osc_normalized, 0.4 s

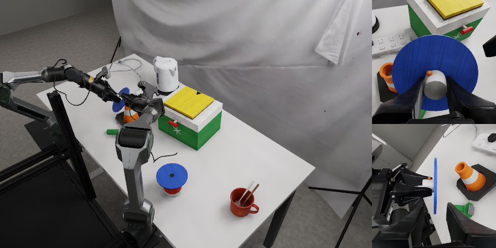R 249 97 258, 3 90 -43, 62 -35 -70, 30. L 239 193 233, 63 -35 -69, -38 -92 13, 30. Camera -230 -798 1037, 49 55 -68, 75 -67 0

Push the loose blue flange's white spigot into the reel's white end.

[0.009, 0.120, -0.059, 0.000, 0.000, 0.000, 0.40, 0.001, 0.002, -0.002, 0.000, 0.000, 0.000, 0.65]
